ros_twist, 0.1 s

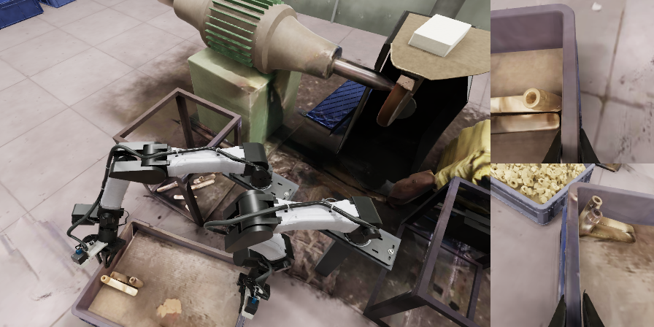R -291 15 144, -80 -9 -59, -24 95 19, 14. L -439 475 142, -65 -21 -73, -23 97 -7, 14. Camera -385 -54 1031, 50 34 -80, 56 -83 0

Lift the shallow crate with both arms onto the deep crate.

right_twist: {linear: {x: 0.003, y: -0.008, z: -0.004}, angular: {x: -0.01, y: -0.01, z: -0.04}}
right_gripper: {position: 0.000}
left_twist: {linear: {x: 0.007, y: -0.003, z: -0.001}, angular: {x: -0.01, y: 0.00, z: -0.02}}
left_gripper: {position: 0.000}
